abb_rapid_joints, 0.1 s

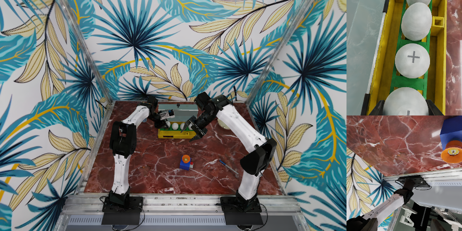R joints 32 108 114 -87 -39 71, 267 -21 258, -23 61 -76, -64 -68 -35, 58. L joints -14 127 104 -51 36 63, 452 89 89, 8 -62 -78, -99 -13 0, 44. Camera -106 55 889, 62 -1 -78, 0 -100 1
T_ROB_R: MoveAbsJ [31.7,107.5,114.4,-86.8,-38.8,71.4], vmax, fine, tool0;
T_ROB_R: g_MoveTo 58.2;
T_ROB_L: MoveAbsJ [-13.8,126.7,104.5,-51.0,35.5,63.3], vmax, fine, tool0;
T_ROB_L: g_MoveTo 44.0;

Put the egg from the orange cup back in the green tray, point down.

T_ROB_R: g_MoveTo 58.7;
T_ROB_L: MoveAbsJ [-13.4,127.6,103.7,-51.2,36.6,62.9], vmax, fine, tool0;
T_ROB_L: g_MoveTo 40.4;
